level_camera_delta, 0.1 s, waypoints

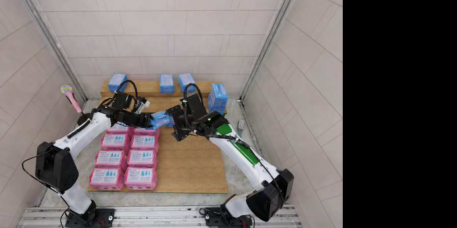R -9 577 423, -58 68 45, -34 -70 63, 92. L -104 653 476, 73 65 21, -66 61 43, 71. Camera 860, -1 77 64, 100 1 0

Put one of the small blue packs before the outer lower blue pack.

R499514505494505502501 L512492481500506491459
